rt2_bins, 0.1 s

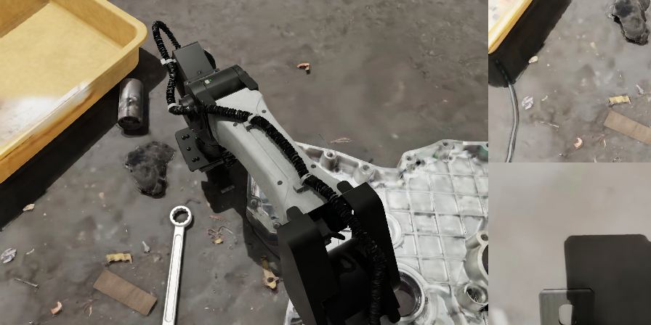R 481 50 15, 21 11 -97, 46 -89 0, 22. L 274 271 312, 48 -1 -87, -2 -100 0, 94. Camera 98 -18 699, 48 2 -88, 3 -100 0

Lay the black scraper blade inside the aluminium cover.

0 126 127 136 128 129 127 216 128 128 128 128 128 128 0
